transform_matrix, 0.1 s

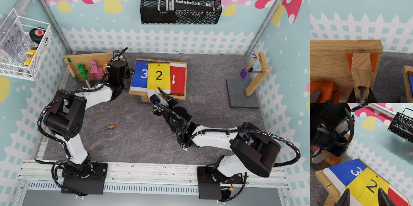R 296 -9 234, 87 50 1, 43 -77 47, 37. L 500 183 167, 93 12 -36, 13 -99 0, 14. Camera -139 -19 922, 48 2 -87, 4 -100 0
right matrix: -0.242 0.435 0.867 0.296 0.408 -0.765 0.498 -0.009 0.880 0.475 0.008 0.234; gripper: 0.037
left matrix: 0.354 0.132 0.926 0.500 0.044 -0.991 0.124 0.183 0.934 -0.003 -0.357 0.167; gripper: 0.014

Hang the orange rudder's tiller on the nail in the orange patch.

left matrix: 0.353 0.130 0.927 0.500 0.044 -0.992 0.122 0.183 0.935 -0.002 -0.355 0.167; gripper: 0.029
